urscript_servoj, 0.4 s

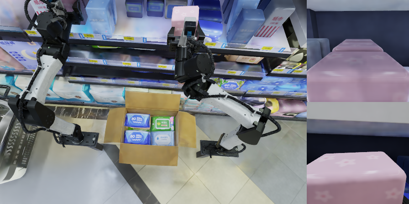R joints 61 93 96 28 57 -29, 327 -107 554, 96 -1 28, -2 -100 4, 74. L joints -5 87 86 11 -5 1, 487 370 496, 98 0 18, 0 -100 0, 74. Camera -149 -21 966, 39 1 -92, 7 -100 2
servoj([1.0595, 1.6224, 1.6785, 0.4840, 0.9983, -0.5146]) # right
rq_move(53) # right
servoj([-0.0905, 1.5176, 1.5050, 0.1965, -0.0924, 0.0192]) # left
rq_move(53) # left

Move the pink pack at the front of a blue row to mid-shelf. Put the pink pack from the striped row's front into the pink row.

servoj([1.0297, 1.8820, 2.0172, 0.4218, 0.9455, -0.4869]) # right
rq_move(81) # right
servoj([-0.0905, 1.5160, 1.5030, 0.1976, -0.0924, 0.0198]) # left
rq_move(83) # left
